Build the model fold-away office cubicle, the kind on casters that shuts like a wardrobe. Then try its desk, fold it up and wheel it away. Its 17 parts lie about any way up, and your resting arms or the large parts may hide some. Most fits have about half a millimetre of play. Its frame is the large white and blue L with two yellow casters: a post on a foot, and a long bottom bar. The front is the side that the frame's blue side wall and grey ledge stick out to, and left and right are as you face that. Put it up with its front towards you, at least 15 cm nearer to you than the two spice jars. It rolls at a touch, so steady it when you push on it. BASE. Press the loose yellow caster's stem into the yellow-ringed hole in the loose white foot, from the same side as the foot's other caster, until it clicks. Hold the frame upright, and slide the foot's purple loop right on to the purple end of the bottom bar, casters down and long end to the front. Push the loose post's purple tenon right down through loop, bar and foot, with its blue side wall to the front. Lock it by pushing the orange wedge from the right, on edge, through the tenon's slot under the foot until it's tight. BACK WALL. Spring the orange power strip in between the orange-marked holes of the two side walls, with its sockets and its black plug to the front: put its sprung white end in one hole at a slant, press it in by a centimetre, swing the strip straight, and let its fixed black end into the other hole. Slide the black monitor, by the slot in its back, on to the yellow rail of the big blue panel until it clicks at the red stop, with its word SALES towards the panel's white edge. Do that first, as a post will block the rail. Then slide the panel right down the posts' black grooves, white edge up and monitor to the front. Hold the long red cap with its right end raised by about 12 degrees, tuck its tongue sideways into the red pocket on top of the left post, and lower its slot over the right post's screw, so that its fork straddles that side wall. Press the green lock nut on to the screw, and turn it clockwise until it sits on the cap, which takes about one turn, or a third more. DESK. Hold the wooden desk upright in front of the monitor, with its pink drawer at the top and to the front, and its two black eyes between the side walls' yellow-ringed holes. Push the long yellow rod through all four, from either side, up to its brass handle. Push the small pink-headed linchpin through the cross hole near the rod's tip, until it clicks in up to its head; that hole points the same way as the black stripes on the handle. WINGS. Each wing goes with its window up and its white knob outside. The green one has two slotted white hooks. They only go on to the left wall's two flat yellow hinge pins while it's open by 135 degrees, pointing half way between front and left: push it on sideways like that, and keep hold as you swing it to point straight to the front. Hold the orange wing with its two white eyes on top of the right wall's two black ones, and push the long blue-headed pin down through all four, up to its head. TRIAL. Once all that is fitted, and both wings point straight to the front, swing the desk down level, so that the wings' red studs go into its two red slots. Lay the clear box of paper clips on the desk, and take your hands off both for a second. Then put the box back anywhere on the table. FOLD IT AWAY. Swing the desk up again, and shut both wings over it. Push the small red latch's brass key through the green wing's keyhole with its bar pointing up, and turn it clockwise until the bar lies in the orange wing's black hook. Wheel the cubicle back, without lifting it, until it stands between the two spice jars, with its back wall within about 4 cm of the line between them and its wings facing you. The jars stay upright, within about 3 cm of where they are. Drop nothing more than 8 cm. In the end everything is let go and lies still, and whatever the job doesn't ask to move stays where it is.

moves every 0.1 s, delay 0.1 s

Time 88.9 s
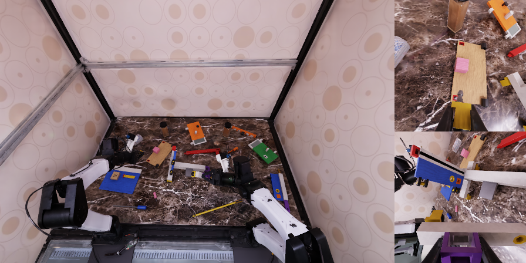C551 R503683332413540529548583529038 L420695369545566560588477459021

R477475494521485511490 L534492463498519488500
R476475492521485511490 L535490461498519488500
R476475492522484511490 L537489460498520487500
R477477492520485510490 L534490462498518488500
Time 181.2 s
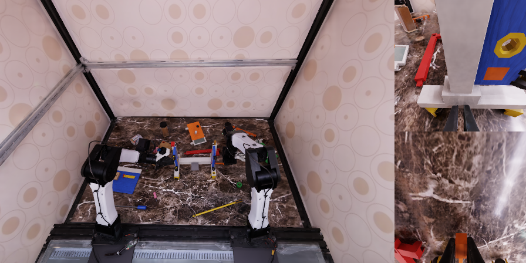C551 R535716367492600501505501400012 L462711365594535504504500400009

R495499501
R497499500
R499500496
R500500496
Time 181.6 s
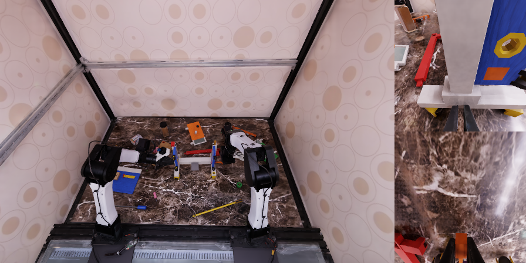C551 R534716369492600501505502400012 L462711365594535504504500400009

R500501496
R500500496
R500500497
R500500497
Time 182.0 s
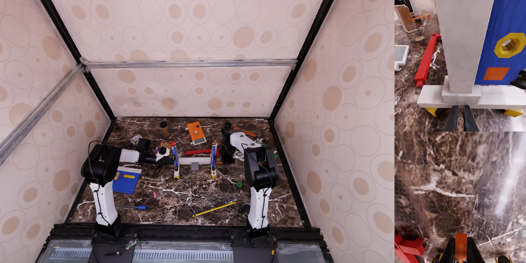C551 R534716368492600500504501400012 L462711365594535504504500400009

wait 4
R499500500
R498500500
R497500500
R496500500
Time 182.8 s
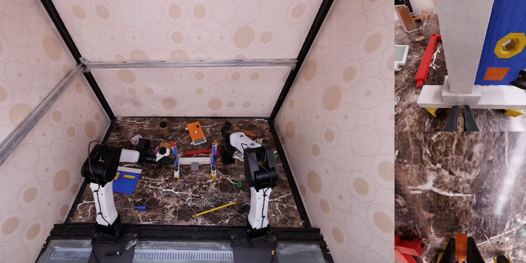C551 R533716368493600500504500400012 L462711365594535504504500400009

R496500500
R496500501
R496500501
R496500501
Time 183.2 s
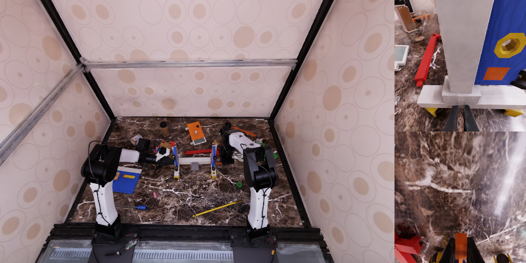C551 R532716367493600500504500400012 L462711365594535504504500400009

R495500501
R493500501
R492500501
R492500500
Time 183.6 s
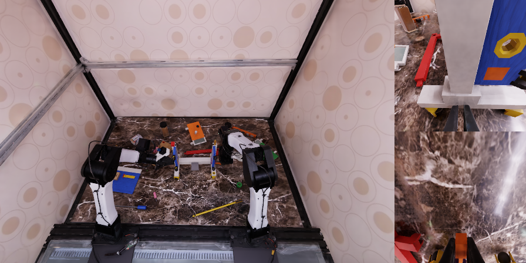C551 R530716368493600500504500400012 L462711365594535504504500400009

R493500500
R493499500
R492499500
R492499500
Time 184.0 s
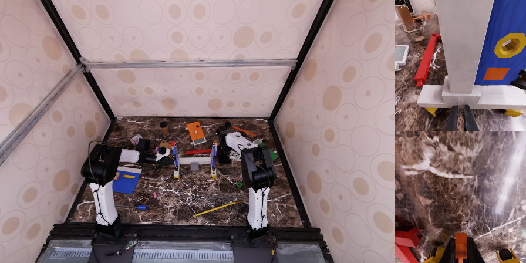C551 R528716367493600500504501400012 L462711365594535504504500400009

R495500500
R498500500
hold
hold
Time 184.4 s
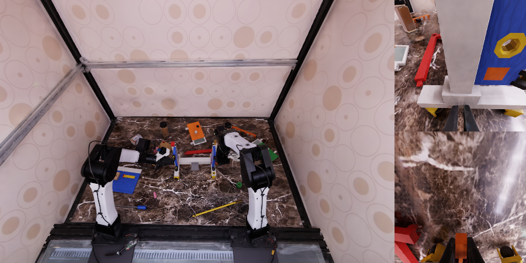C551 R527716367493600500504500400012 L462711365594535504504500400009

R494499501500500501490 L501499499
R489499500500500503490 L502498499500501499500
R486498501501499504490 L504497499501502499500
R484498501501499506490 L505496498501502498500
R481497502501498507490 L506495497501503498500
R478496502502497509490 L508494496501504497500
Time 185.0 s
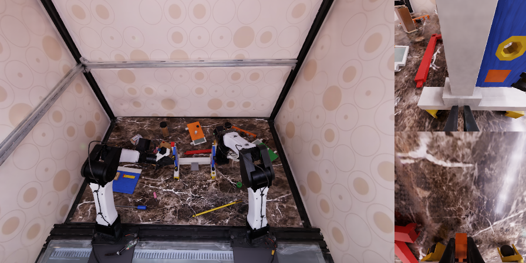C551 R526716367493600500503500400012 L462710365594535504504500400009

R475496503502497510490 L509494496501504497500
R471495503502496511490 L510493495501505496500
R470495503502496512490 L511492495502505496500
R469495503502496512490 L511492494502505496500
R469494503502496512490 L511492494502505496500
R469495503502496512490 L511492494502505496500
R469495503502496512490 L511492494502505496500
R469495503502496512490 L511492494502505496500
R476496503502496510490 L508494496502504497500
R481497503502497508490 L506495497501503497500
R485497502501497506490 L505496498501502498500
R488498502501498505490 L503497498
R491499502501498504490 L502498499501501499500
R492499502501498503490 L502498499
R494499502501499502490 L501499500
R497500501501499501490 L500500500500500500500
R500500501501499500490 L499501501
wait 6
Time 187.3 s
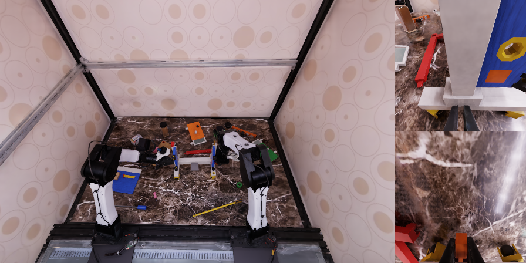C551 R526716367493600500503500400012 L462710365594535504504500400009

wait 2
R500500501500500500514
R500500501500500500512
R500500501500500500510
L500502499
L500502498
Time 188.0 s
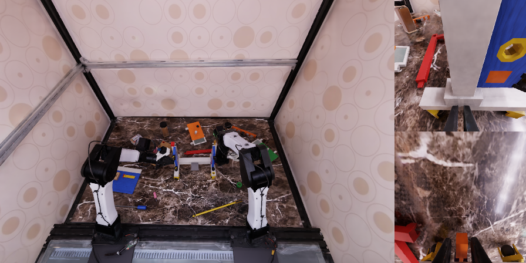C551 R526716367493600500503500400023 L462710365594535504504501400009

L500502498
L500502498
L500501499
L500501498
L499501499
L499501499
L500501498
L500501498
L500501498
L500501498
L500501498
L500501498
L500501498
L500501498
L500501498
L500501499
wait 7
R504496499500500500515 L493501499
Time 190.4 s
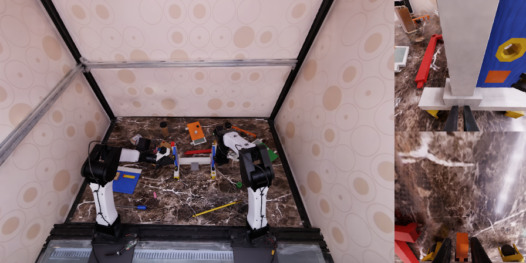C551 R526716367493600500503500400023 L462710365594535503503500400009

R509491500500500500515 L486501500
R515485502501498500508 L476498498500498501500
R521480506502497499500 L469494497501496501500
R524480515504492497500 L467483492501491502500
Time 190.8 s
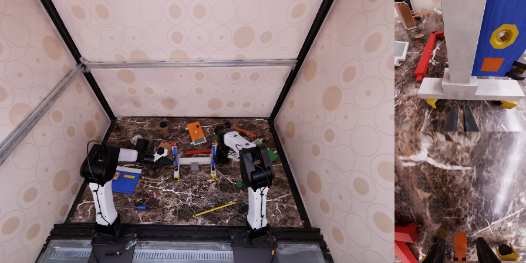C551 R528714368493600498504499400037 L457711365593535504506498400009

R524481522506487494500 L467472486502488503500
R521486522506486493500 L474466487504489503500
R521493520505485491500 L473464493505487504500
R522500518503485490500 L470470493502484505500
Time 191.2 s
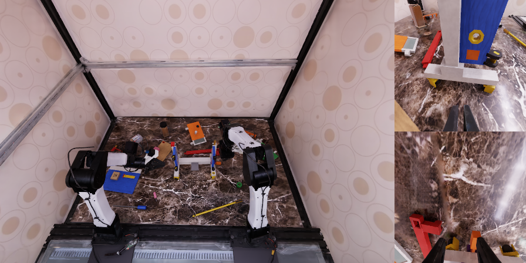C551 R533709375497600505515505401037 L448703359593535514516498401009

R523500520504484490500 L466473489500482506500
R519499516504488492500 L475479495500486506500
R520497518504488492500 L475479494500486506500
R521496522505487491500 L472481490498484506500
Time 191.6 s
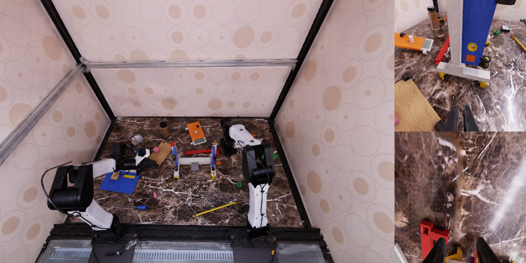C551 R537709379502600507527506404037 L440695355589537527529500404009

R522496526506485490500 L466479486498481506500
R524496526506484490500 L464475485498480506500
R525496528506484489500 L465476484498480506500
R524496529507484490500 L467481482496481506500
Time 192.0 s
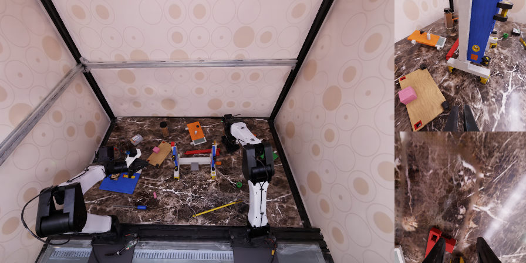C551 R542708386508599512541508409037 L430687350581539543546500411009

R524495530507484489500 L467482479495481506500
R524495531508483489500 L468482477494480505500
R523495531508484489500 L469483477494481505500
R523495532508484489500 L469481476495481505500
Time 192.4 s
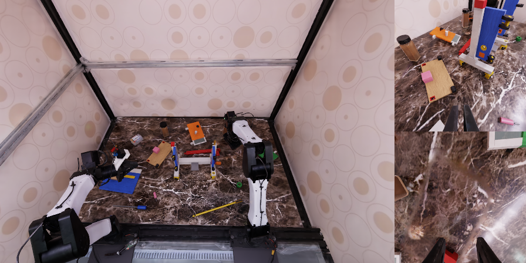C551 R547707393514597518555507417037 L420680344570542557563501422009

R523494533508484489500 L469480477495481505500
R523493534508484490500 L468476478496482506500
R526492537509482488500 L479481485498488506500
R528491540510480487500 L490490491498494506500
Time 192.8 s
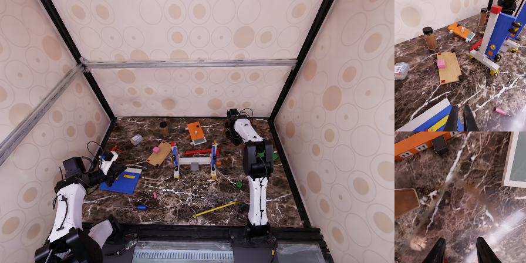C551 R553706400517595524568506427037 L410673338558545568576498436009

R523493533509484489500 L497498495498498505500
R522492532509485490500 L496498498500498505500
R520492531509486490500 L496496500501499506500
R519491532509487490500 L495496501502499506500
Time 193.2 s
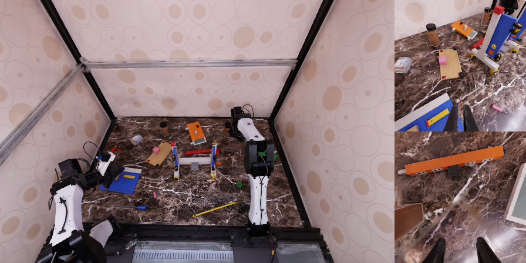C551 R558706407520593532579504439037 L410674336558548566577495436009

R517492528508490492500 L496495501502499506500
R515495525508492493500 L497496501502499504500
R514497522507494495500 L498498500
R513498521507495495500
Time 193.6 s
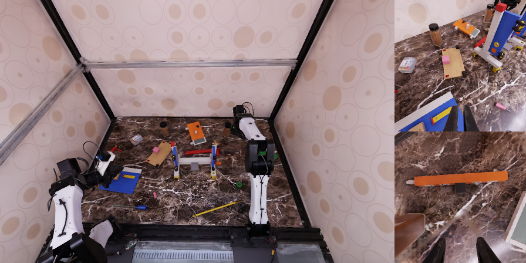C551 R561705412522590537585501447037 L409673337555549568578500437009

R513499520506496496500
R512499520506497496500
R511498520507497496500
R511497519507497497500
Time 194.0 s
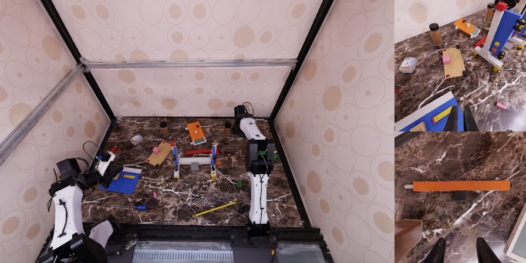C551 R562707415522590538587500450037 L409673337555549568578501437009

R510496517507498497500
R509495514506499498500
R508495513506500498500
R506494512506500498500
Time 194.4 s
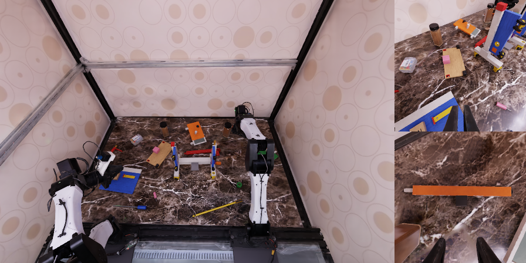C551 R563708416522589539588499452037 L409673337555549568578500437009

R506494512506500498500
R506494512506500498500
R506496510505501499500
R505497507503501499500
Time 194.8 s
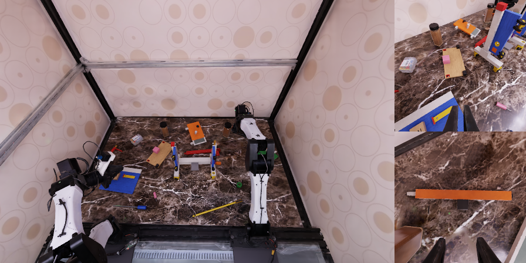C551 R564707418523588542588500452037 L409673337555549568578500437009

R503499504
hold
hold
hold
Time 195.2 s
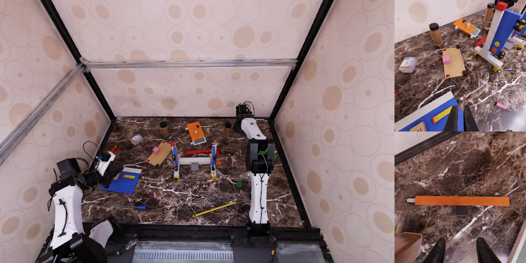C551 R565707419524587544587500451037 L409673337555549568578500437009

hold
R503508505
R506516509
R506516508
R507518507
R505514507
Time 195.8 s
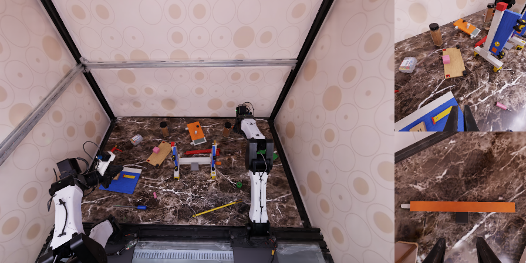C551 R567712421524587542587499451037 L409673337555549568578500437009

R503509508
R503509507
R502508506
R502508506
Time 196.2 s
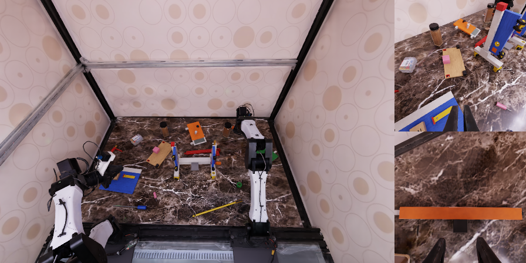C551 R568715423525587543587499451037 L409673337555549568578500437009

R502507505
R502508505
R502508505
R501508505
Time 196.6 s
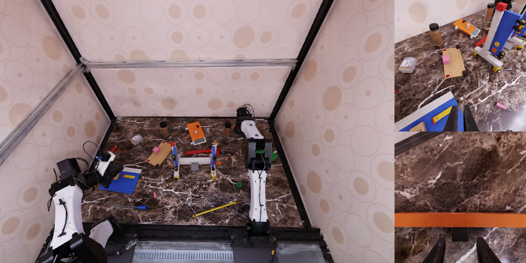C551 R569717425525587543587499451037 L409673337555549568578500437009

R500506503
R499503502
hold
hold
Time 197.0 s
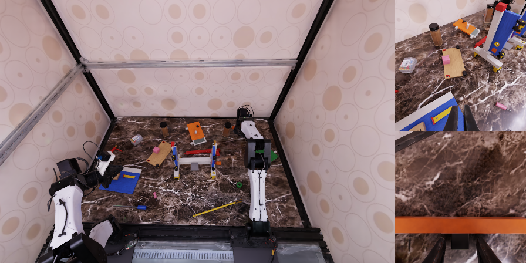C551 R569719426525587543587499451037 L409673337555549568578500437009

R499500501500500501463
R499501500500500501463
R499501500500500501482
R499501499500500501482
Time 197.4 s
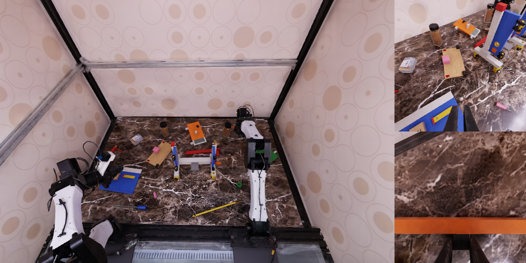C551 R569719426525587543587499451019 L409673337555549568578500437009

R499501499500500501482
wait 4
R500494498
R500486498
R500479498
R500472498
R500473499
R501477500
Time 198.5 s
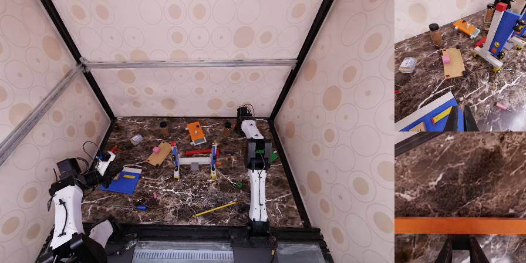C551 R569716426523587543588500452019 L409673337555549568578500437009

R501482499
R502483500
R502483502
R502484503503501498490
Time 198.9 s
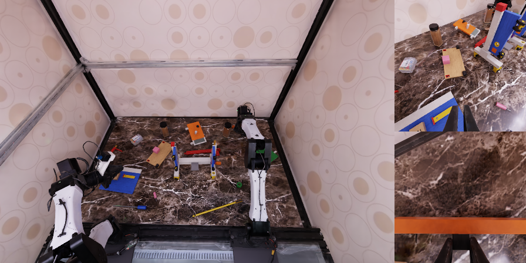C551 R569715425523588541588500452019 L409673337555549568578500437009

R501488502
R502490501
R501491502
R500494501
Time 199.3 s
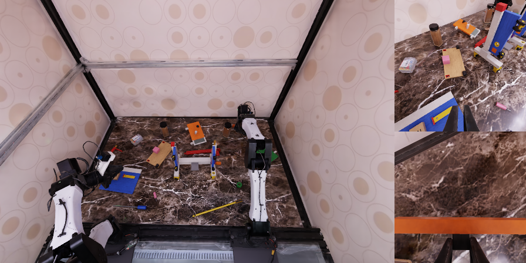C551 R569712425524587543587500451019 L409673337555549568578500437009

R500498501
hold
R499502500
R499502501
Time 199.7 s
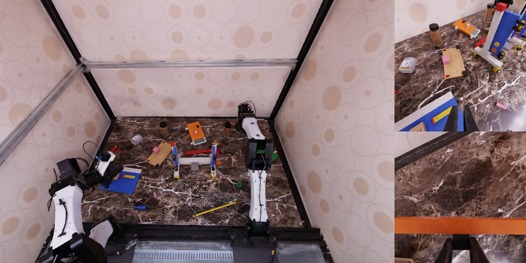C551 R570711426525587543587499451019 L409673337555549568578500437009

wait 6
R503493490496496500490 L512503509501507498529
R507484479493492499490 L524506517502515496529
R509476470490489498490 L534508525503520495516
R512470463489487498490 L534510528504521494500
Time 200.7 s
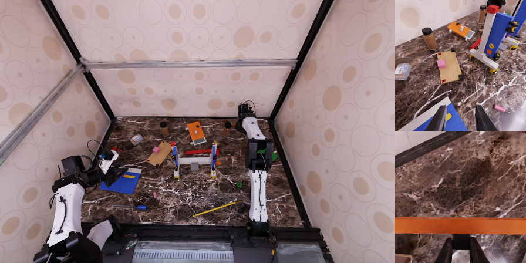C551 R570708423525588541589497454019 L416674340565547560568499427037

R513471460487485498490 L533507528506520494500
R512477456485484498490 L533503528508520494500
R507492465486487499490 L523498521507514496500
R505495462484487499490 L520496518507513496500
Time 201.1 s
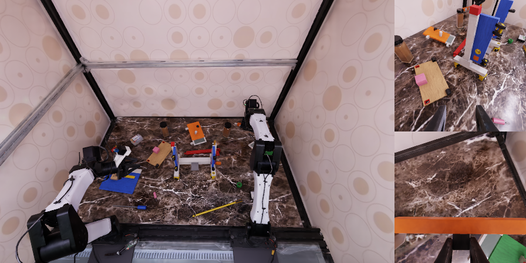C551 R576695414524589539593491464019 L426679348579542544551494414038

R505493460484486499490 L520497515506512496500
R507487455482484499490 L525501516506515496500
R506488463486487500490 L518502511504511497500
R507485463487487500490 L518502511505511497500
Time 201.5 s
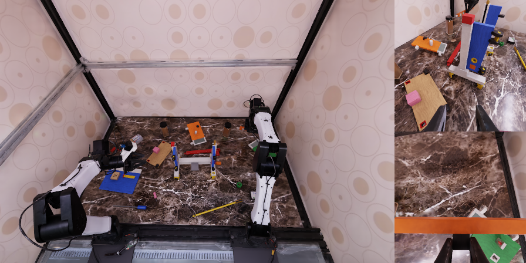C551 R579690405523592531596485475019 L432680353586538535540495408038

R506483462486486500490 L519502512505512497500
R506479457485485500490 L525504514505515496500
R504483464487487501490 L519505510504512497500
R503480462489487501490 L519505508504511496500
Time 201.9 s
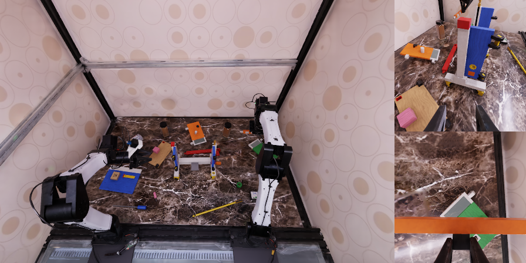C551 R582684397522594525597481487019 L438681357591534525528496404038

R502479460488486500490 L521505509504512496500
R502477454487484500490 L525507512503515495500
R501485461488487501490 L520506509502512496500
R495491459490487501490 L521507505501511496500
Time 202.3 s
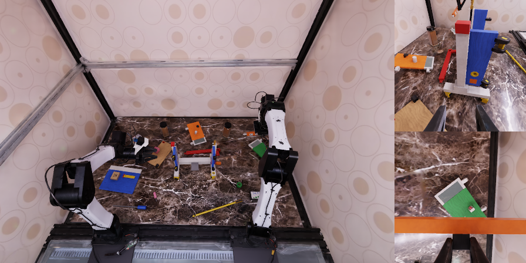C551 R583675388522595523597478499019 L445683363594530515516500401038

R488496455492486501490 L525507503501511496500
R482497450493484501490 L531509506500512496500
R485495466497488501490 L523509503499509497500
R480502475503489501490 L512506500499505498500
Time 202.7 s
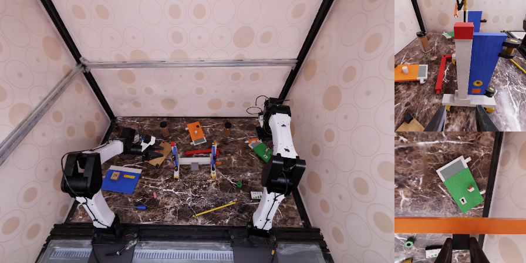C551 R582671374522595521597476509019 L453685365596527505504501400038

R472516478505490502490 L503502497
R463525473506489502490 L501501498
R471516484507491502490 L501502498
R472513489511493502490 L501502498
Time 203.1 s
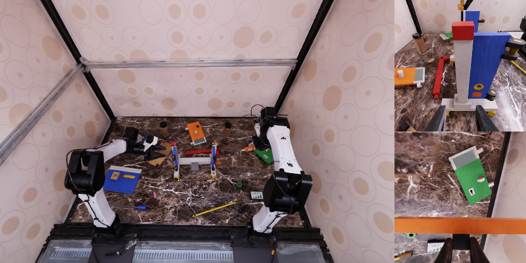C551 R573674364520594527595475516019 L454685365596527504503503400038

R471517490512494502490 L500502498
R465525482512494503490 L500503498
R472519488509495503490 L500502498
R475516491511497502490
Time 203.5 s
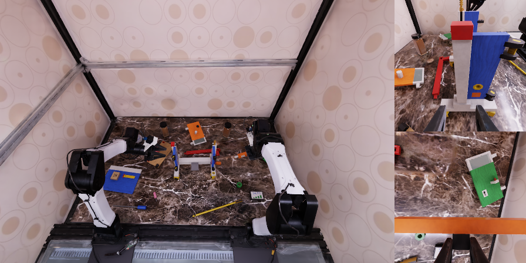C551 R564679357517590540594474520019 L454685365596526503503502400038

R473518491512497502490
R467526482512496502490
R475519486509497502490
R476517489511499502490
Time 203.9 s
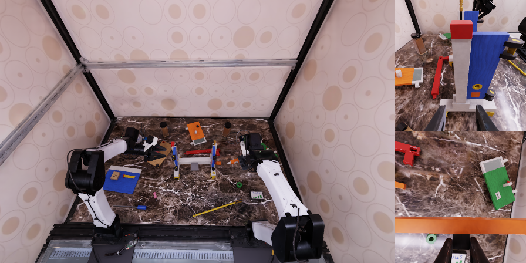C551 R555684351513585551594472522020 L454685365596526503503501400038

R475518490512499502490
R470524484512498502490
R470524482512498502490
R471522484513500502490
